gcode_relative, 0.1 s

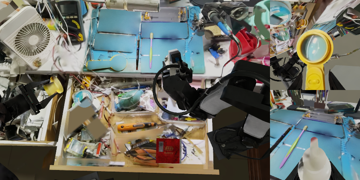R 324 -162 41, 93 -10 -36, -10 -99 1, 44. L 347 253 119, 38 -83 -41, 86 15 48, 44. Camera -1 2 863, 31 -1 -95, -32 -94 -9

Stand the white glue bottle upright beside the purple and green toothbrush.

T1 G91 G1 X0.3 Y1.0 Z0.0 A0.3 B0.0 C-0.3 S37.6
T2 G91 G1 X0.0 Y0.0 Z0.0 A0.0 B0.0 C0.0 S0.0
